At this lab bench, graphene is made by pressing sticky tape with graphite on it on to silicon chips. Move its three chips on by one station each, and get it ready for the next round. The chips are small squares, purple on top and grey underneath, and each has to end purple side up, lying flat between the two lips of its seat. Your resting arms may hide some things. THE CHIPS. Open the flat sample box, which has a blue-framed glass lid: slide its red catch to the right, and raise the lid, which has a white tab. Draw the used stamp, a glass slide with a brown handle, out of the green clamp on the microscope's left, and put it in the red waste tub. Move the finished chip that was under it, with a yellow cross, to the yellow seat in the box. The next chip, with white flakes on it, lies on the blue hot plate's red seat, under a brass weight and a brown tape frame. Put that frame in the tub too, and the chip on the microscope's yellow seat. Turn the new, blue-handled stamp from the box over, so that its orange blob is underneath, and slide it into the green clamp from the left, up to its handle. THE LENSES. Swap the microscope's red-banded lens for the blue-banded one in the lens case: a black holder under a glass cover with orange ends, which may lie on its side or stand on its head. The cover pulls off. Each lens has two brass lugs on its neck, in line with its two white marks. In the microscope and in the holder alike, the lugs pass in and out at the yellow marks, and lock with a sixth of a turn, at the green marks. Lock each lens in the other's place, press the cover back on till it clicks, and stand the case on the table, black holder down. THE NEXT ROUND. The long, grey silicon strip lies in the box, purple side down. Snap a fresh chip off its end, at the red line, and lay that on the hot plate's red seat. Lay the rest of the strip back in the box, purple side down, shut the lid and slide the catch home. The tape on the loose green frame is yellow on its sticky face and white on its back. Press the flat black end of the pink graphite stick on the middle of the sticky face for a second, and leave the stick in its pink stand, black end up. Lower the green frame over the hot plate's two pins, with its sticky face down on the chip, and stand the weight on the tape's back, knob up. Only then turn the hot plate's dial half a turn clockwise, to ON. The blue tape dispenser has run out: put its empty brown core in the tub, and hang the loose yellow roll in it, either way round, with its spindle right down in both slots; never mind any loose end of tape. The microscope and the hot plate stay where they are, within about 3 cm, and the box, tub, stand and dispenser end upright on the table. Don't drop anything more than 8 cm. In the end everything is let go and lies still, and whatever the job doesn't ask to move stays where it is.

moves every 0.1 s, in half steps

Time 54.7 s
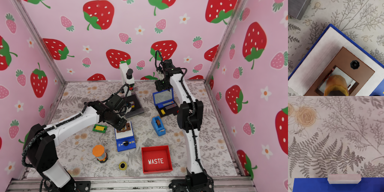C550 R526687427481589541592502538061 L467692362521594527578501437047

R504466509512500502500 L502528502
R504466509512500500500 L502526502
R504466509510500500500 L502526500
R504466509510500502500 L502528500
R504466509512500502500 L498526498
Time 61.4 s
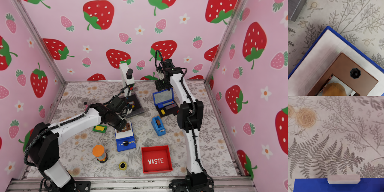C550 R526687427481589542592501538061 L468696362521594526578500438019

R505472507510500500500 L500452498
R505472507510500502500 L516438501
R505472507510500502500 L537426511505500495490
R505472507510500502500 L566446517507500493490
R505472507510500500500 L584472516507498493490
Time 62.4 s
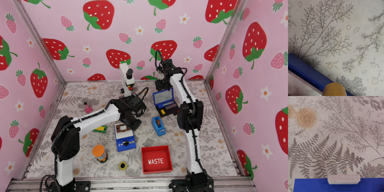C550 R526687427481589542592501538061 L486699362516597519576500435019

R505472507510500500500 L577520535515492487490
R505472507510500502500 L573516534515492485490
R505472507510500502500 L555496531515492485490
R503472507510500502500 L543492531518494483490
R505472507510500500500 L535488531518494483490
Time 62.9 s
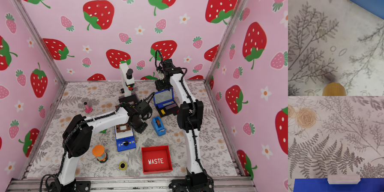C550 R526687427481589542592501538061 L493707363515597519576500436019

R505472507510500500500 L531496528517494485490
R505472507510500502500 L523506521512494488490
R505472507510500502500 L519506518510494490490
R505472507510500502500 L517502516510496490490
R505472507510500500500 L519498518510496490490
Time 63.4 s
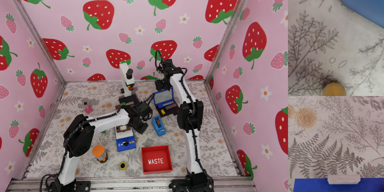C550 R526687427481589542592501538061 L494710364518596521577500436019

R505472507510500500500 L519496518510496490490
R505472507510500502500 L519498518510496490490
R505472507510500502500 L517502516510496490490
R505472507510500502500 L515504515510496492490
R505472507510500500500 L512502512509496494490
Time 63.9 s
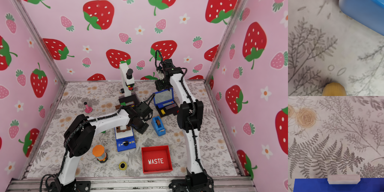C550 R526687427481589542592501538061 L496712365519595523577500436019

R505472507510500500500 L510502510507496493490
R505472507510500502500 L509502508507496495490
R505472507510500502500 L509502508505496495490
R505472507510500502500 L507502507505496495490
R505472507510500500500 L507502507505496495490
R505472507510500500500 L507502507505496495490
R505472507510500502500 L507502505505496495490
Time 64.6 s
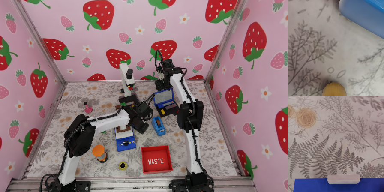C550 R526687427481589542592501538061 L496712366520595524577500436019

R505472507510500502500 L507502505505496495490
R505472507510500502500 L505502505505496497490
R505472507510500500500 L504502503
R505472507510500500500 L504502503
R505472507510500502500 L502502502
R505472507510500502500 L502502502
R503472507510500502500 L504502503
R505472507510500500500 L502502502
R505472507510500500500 L502502502
R505472507510500502500 L502502502
R505472507510500502500 L502502502
R505472507510500502500 L502502502
R505472507510500500500 L502502502
R505472507510500500500 L502502502
R505472507510500502500 L502502502
R505472507510500502500 L502502502
R505472507510500502500 L502502502
R505472507510500500500 L502502502
R505472507510500500500 L502502502
R505472507510500502500 L502502502
R505472507510500502500 L502502502
R505472507510500502500 L502502502
R505472507510500500500 L502502502
R505472507510500500500 L502502502502498498526
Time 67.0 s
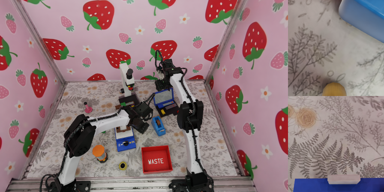C550 R526687427481589542592501538061 L496712366521595525577499437019

R505472507510500502500 L502502502502498498526
R503472507510500502500 L504502501502498498521
R503472507510500502500 L508498502
R489474482509488498500 L507484503
R474478454507474495500 L507470503
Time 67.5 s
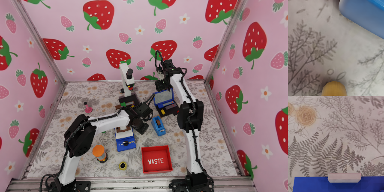C550 R527688425482590540592501539061 L496713366520595524577500437043

R467474449507470495500 L507466503505498497500
R457464447511464496500 L502442509505496495500
R443464444513458498500 L497418514505494495500
R449472447510462500500 L497414516507494493500
R453474448510462500500 L471414523507488493500
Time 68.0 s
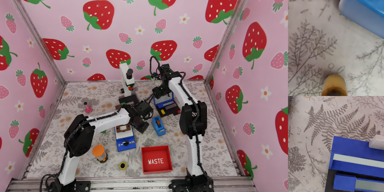C550 R521687412479592534583498556061 L496709366519596523577500437043

R454476451510462500500 L444418528507480493500
R456480445508462500500 L426416537508476491500
R450480442506462499500 L418416537510472492500
R449480439506460499500 L414422532509474494500
R452482440506462499500 L419432527507476495500
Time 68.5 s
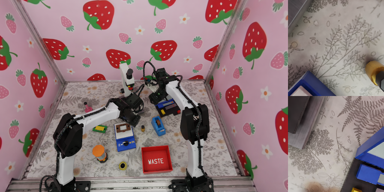C550 R514688401476593528570496572061 L482700371516595526585500448043

R451484436504460499500 L417438529507474495500
R449486435504460499500 L413442530507474495500
R451486438502462498500 L415446527507474497500
R449490437500462498500 L415452529507474497500
R449490437498460498500 L413458528509474496500
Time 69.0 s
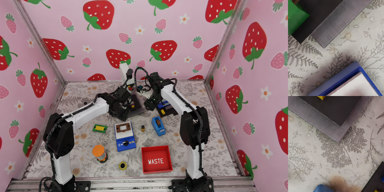C550 R506687391474594523553494585061 L466696377512595527592500461043

R452492440498462498500 L418464525509476496500
R452494440496462497500 L417472527509476496500
R452494442496462497500 L422474534511476496500
R454492444496464497500 L427480533513478494500
R451492450496462497500 L424484536513478494500
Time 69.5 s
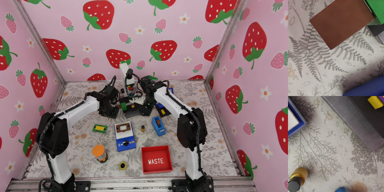C550 R497688381474596515533495594061 L449699381506596526597500476043

R446492453496462499500 L423486538515478495500
R445494459496462499500 L427484543517478495500
R443506458494462497500 L427486543517478495500
R443516457491462494500 L427488543517478495500
R446518455491464494500 L427490543517480497500
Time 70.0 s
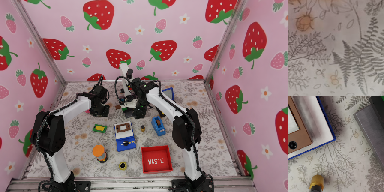C550 R487687375474596509512494599061 L434704386502596527600500491043

R442516452491462492500 L451484533517486497500
R446514453491462492500 L477478524515494499500
R449512458491464494500 L497476518513500498500
R470512468491474494500 L501474516513500498500
R477512469491478494500 L501474515513500498500
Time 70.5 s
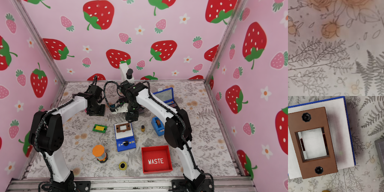C550 R477687370477597503493495600061 L429705388501596529600500496043

R479512472491480494500 L499474514513500498500
R475512471493480497500 L500476512511500498500
R475512471493482497500 L500476512510500500500
R481512472493482497500 L500476510510500500500
R480510476493484497500 L500476510510500500500
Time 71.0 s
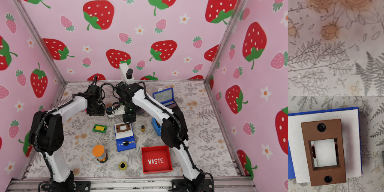C550 R474688367478598500485497599061 L429705388502596530600500496043

R480512478493484497500 L500476510510500500500
R480514476493484497500 L500476510510500500500
R486514477493488497500 L500476510510500500500
R492512480493490497500 L500476510510500500500
R495510485494494499500 L500478508508500500500
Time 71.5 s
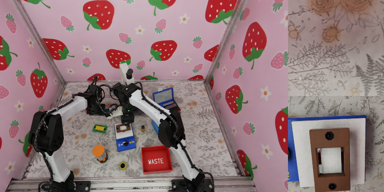C550 R471688365480598498480498598061 L429704389501595531600500496043

R496510489494494499500 L501480506506500499500
R496512487494494499500 L501484504
R496510489494494499500 L499486504
R496512489494494499500 L501486504
R494512489494496499500 L501486504
R494512489494496499500 L501486504
R496512489494496499500 L501486504
R494512489494496499500 L499486504
R494510489494496499500 L501486504
R494510489494496499500 L502488502
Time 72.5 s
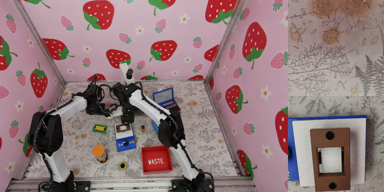C550 R471688365480598498479498598061 L429703389501595532600500496043

R494512489494496499500 L502490502
R496512489494496499500 L502490502
R496512489494496499500 L502490502
R494512489494496499500 L502492502
R496512489494496499500 L502492502
R496512489494496499500 L502492502
R496512489494496499500 L502492502
R496512489494496499500 L500492502
R496512489494496499500 L500492502
R496512489494496499500 L502494502
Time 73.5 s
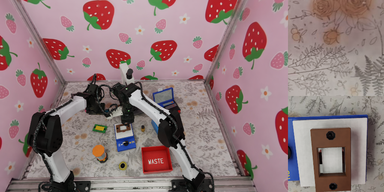C550 R471689365481598497479499598061 L429702389501594533600500496043

R494508489 L502496502
R496502491
R497500493
R497498495
R496500497
R496498497
R496498497
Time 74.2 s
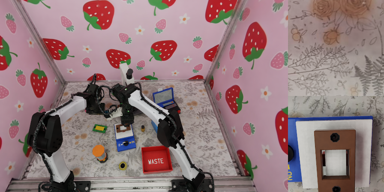C550 R471689364481598495478500598061 L429702389501594533600500496043

R491524494
R485546493
R485550493
R480544496
R477536504503500507500
